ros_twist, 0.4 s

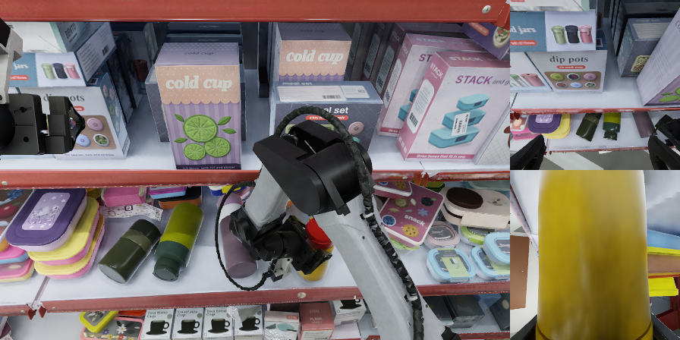R 342 -169 116, 36 -78 -51, 90 43 -2, 80. L 269 271 514, 83 -1 -55, -2 -100 0, 93. Camera -86 3 757, 73 -3 -68, -3 -100 1

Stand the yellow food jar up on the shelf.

right_twist: {linear: {x: 0.001, y: -0.001, z: -0.001}, angular: {x: 0.00, y: 0.00, z: 0.00}}
right_gripper: {position: 0.060}
left_twist: {linear: {x: 0.000, y: 0.000, z: 0.000}, angular: {x: 0.00, y: 0.00, z: 0.00}}
left_gripper: {position: 0.093}
